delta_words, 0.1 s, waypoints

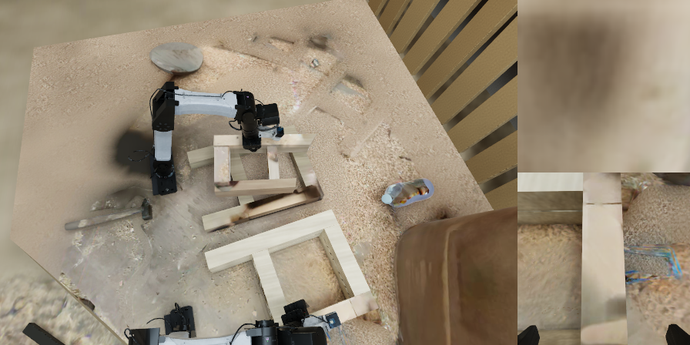R 148 931 -13, 55 81 19, 32 0 -95, 93. L -20 986 603, 7 100 6, 3 6 -100, 45. Camera 1106, 0 90 44, 100 0 0

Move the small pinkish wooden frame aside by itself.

R down 1 tipaway 1 open 1 L right 4 up 6 near 8 tipnear 3 tipright 3 close 45
